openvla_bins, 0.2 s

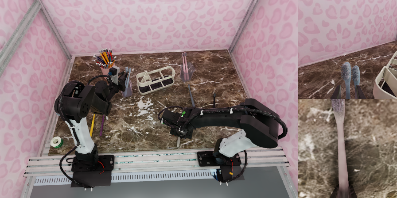R 164 178 869, 9 37 93, 96 22 -18, 11. L -136 -140 924, 48 -75 44, 87 40 -28, 18. Camera 847, -2 -53 -85

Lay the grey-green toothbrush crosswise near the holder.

128 128 128 128 128 128 0 124 131 119 128 128 128 52
